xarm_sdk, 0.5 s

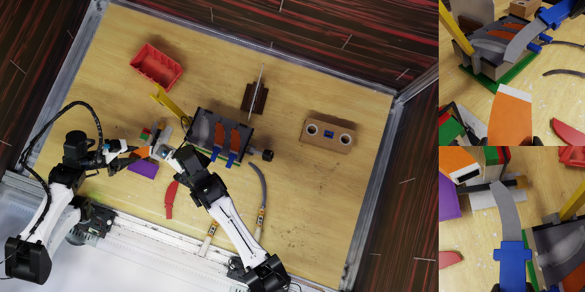R 254 31 204, 35 48 -80, 93 -28 24, 18. L 226 187 154, 51 -79 -35, -82 -57 8, 31. Camera 69 -144 1469, 20 7 -98, 33 -94 0
right.set_servo_cartesian([253.9, 31.0, 203.9, 163.6, -33.2, 82.5])
right.set_gripper_position(163)
left.set_servo_cartesian([225.5, 187.5, 154.3, 166.3, -69.1, -42.3])
left.set_gripper_position(282)

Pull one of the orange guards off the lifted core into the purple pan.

right.set_servo_cartesian([254.2, 31.1, 204.3, 163.5, -33.3, 82.5])
right.set_gripper_position(0)
left.set_servo_cartesian([227.6, 188.1, 157.5, 168.7, -69.9, -44.2])
left.set_gripper_position(0)
